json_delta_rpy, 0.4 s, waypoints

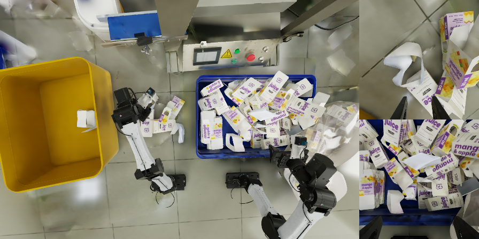R 271 -264 314, 45 1 -89, 1 -100 0, 95. L 436 331 140, 8 -26 -96, -61 -77 16, 34. Camera 476 221 1063, -11 -6 -99, 0 -100 6

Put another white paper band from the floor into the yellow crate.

{"right": {"position": {"x": 0.0, "y": 0.1, "z": 0.1}}, "left": {"position": {"x": 4.9, "y": -26.9, "z": -76.5}, "rotation": {"roll": -1.2, "pitch": 6.0, "yaw": 0.5}, "grip": 0.35}}
